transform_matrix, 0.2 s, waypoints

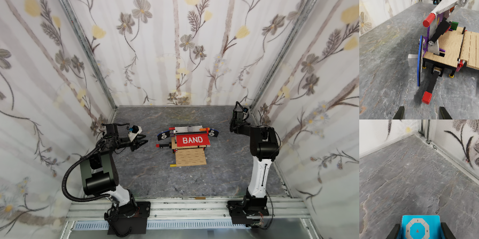R 550 -401 56, 66 -51 -55, -60 -80 1, 41. L 344 257 142, 42 -83 -38, -89 -45 1, 35. Camera -127 63 893, 64 -2 -77, -1 -100 1
right matrix: 0.447 -0.600 0.663 0.550 -0.324 -0.800 -0.506 -0.401 0.834 0.012 -0.552 0.056; gripper: 0.041
left matrix: 0.176 -0.892 0.415 0.344 -0.334 -0.451 -0.828 0.257 0.926 0.007 -0.378 0.142; gripper: 0.035

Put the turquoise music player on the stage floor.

right matrix: 0.452 -0.586 0.673 0.535 -0.315 -0.811 -0.494 -0.402 0.834 0.011 -0.551 0.101; gripper: 0.036
left matrix: 0.177 -0.892 0.415 0.344 -0.335 -0.451 -0.827 0.257 0.926 0.008 -0.379 0.142; gripper: 0.036
